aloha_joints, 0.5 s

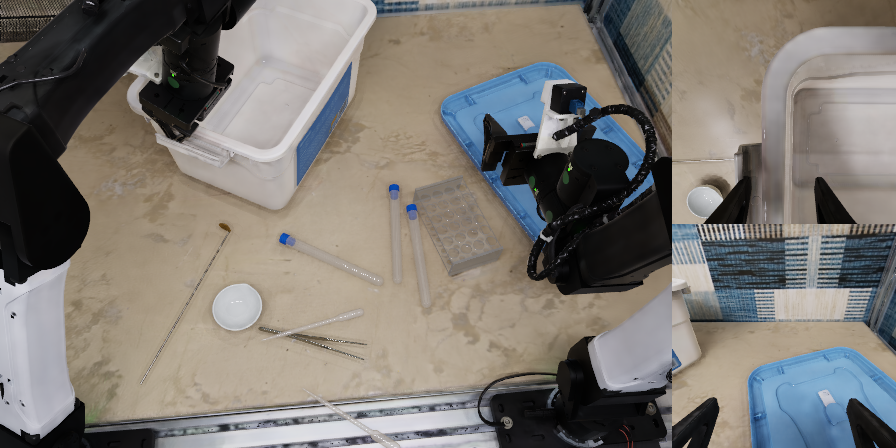R joints -2 88 12 70 -4 2, 368 -305 126, 99 4 -12, 3 -100 -3, 94. L joints -30 120 121 -90 -18 -90, 371 144 170, 15 26 -95, 86 -51 0, 46. Camera -119 -1 714, 51 -5 -86, -9 -100 0
[-0.529, 2.093, 2.115, -1.570, -0.316, -1.575, 0.49, -0.033, 1.535, 0.204, 1.230, -0.070, 0.026, 1.00]

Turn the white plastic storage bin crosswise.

[-0.526, 2.087, 2.103, -1.566, -0.317, -1.580, 0.49, -0.033, 1.535, 0.204, 1.230, -0.070, 0.026, 1.00]
